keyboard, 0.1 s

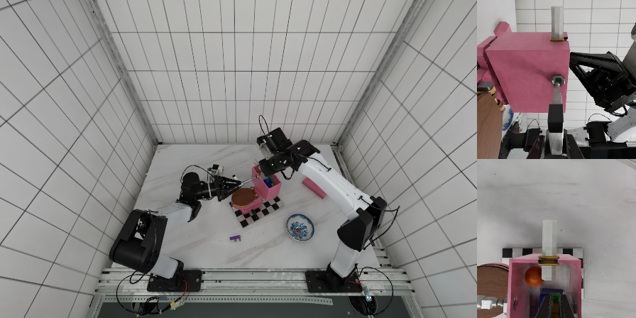R 110 630 483, -24 86 44, 88 1 47, 8. L -5 658 420, 97 0 23, 0 -100 1, 18. Camera 882, 0 76 64, 100 0 0

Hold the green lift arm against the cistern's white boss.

R> x8 L> d1 x18
